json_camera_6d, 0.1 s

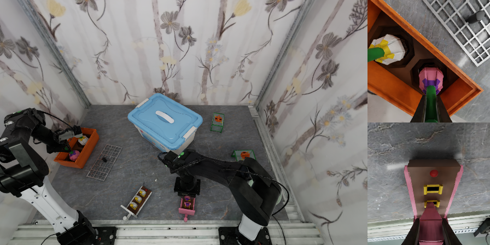R 16 322 703, 1 82 57, 99 7 -12, 27. L -560 129 786, 15 57 81, 53 64 -55, 14. Camera 803, 1 -63 -77
{"right": {"position": [0.016, 0.322, 0.703], "rotation": [0.134, -0.567, 0.813, 0.991, 0.067, -0.116], "gripper": 0.027}, "left": {"position": [-0.560, 0.129, 0.786], "rotation": [0.834, -0.511, 0.209, 0.532, 0.644, -0.550], "gripper": 0.014}}

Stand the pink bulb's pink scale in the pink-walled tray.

{"right": {"position": [0.019, 0.324, 0.712], "rotation": [0.148, -0.494, 0.857, 0.989, 0.060, -0.136], "gripper": 0.024}, "left": {"position": [-0.561, 0.131, 0.790], "rotation": [0.833, -0.513, 0.207, 0.533, 0.644, -0.549], "gripper": 0.000}}
